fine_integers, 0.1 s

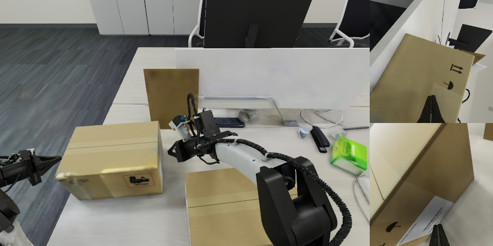R 427 69 121, 23 78 -59, 69 -56 -47, 0. L 383 460 127, 70 -63 -34, 39 -5 92, 0. Camera 4 -4 693, 71 3 -71, 3 -100 -1
42711,6856,12074,-21602,-7481,-6782,0,38340,45958,12719,16692,9778,4061,0

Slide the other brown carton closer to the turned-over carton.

43299,8278,12458,-21519,-7775,-7371,0,38837,43943,12429,16446,9565,3395,0
